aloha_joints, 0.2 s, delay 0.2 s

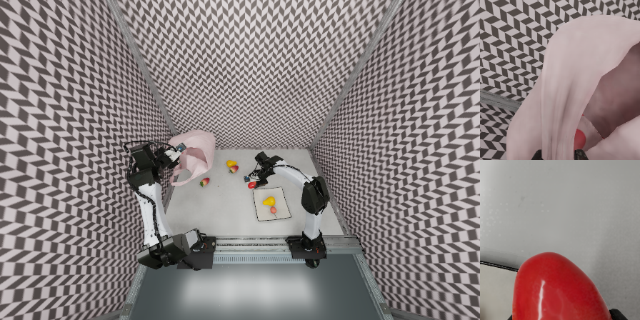R joints 33 114 95 -60 -21 -76, 323 -24 122, -4 41 -91, 94 32 11, 51. L joints 26 71 86 -40 34 67, 352 378 413, 93 -17 -34, -37 -56 -74, 18. Camera -107 66 900, 63 0 -78, 0 -100 0
[0.459, 1.237, 1.506, -0.699, 0.585, 1.162, 0.19, 0.570, 1.981, 1.664, -1.052, -0.364, -1.325, 0.55]

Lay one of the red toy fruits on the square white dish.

[0.459, 1.237, 1.506, -0.699, 0.585, 1.162, 0.00, 0.286, 1.711, 1.349, -1.082, -0.359, -1.676, 0.10]
